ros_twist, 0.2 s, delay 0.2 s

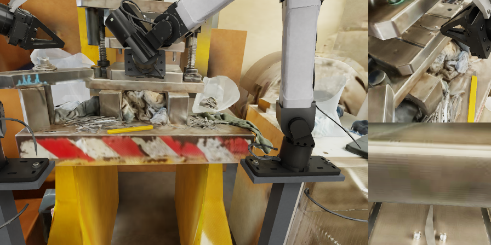R 274 22 162, 94 2 -34, 3 -100 3, 4. L 175 221 232, 55 -75 -38, -83 -53 -16, 29. Camera -417 6 274, 92 -14 -37, -13 -99 6

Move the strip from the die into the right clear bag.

right_twist: {linear: {x: -0.101, y: -0.097, z: 0.004}, angular: {x: -0.06, y: 0.28, z: 0.24}}
right_gripper: {position: 0.000}
left_twist: {linear: {x: 0.000, y: 0.000, z: 0.000}, angular: {x: 0.00, y: 0.00, z: 0.00}}
left_gripper: {position: 0.029}
